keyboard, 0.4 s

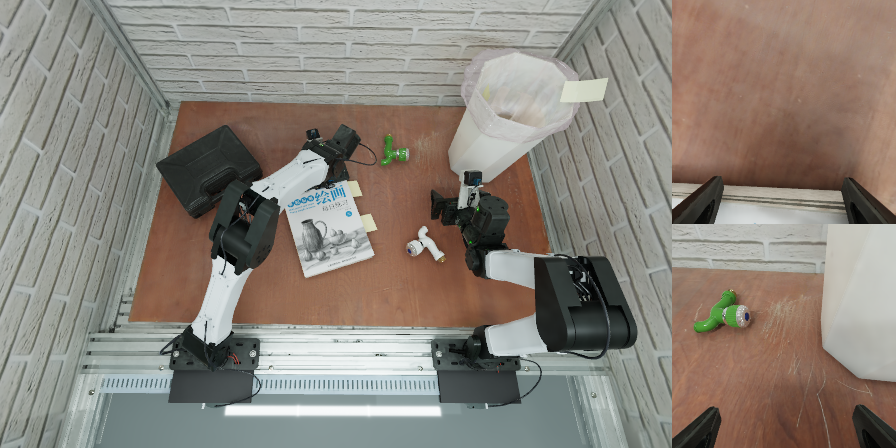R 317 760 405, -11 42 90, 99 1 12, 89. L -34 810 483, -16 89 42, 95 2 32, 85. Camera 844, 1 92 38, 100 -2 0

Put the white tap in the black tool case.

L> d18 r14 s17 e3 x1
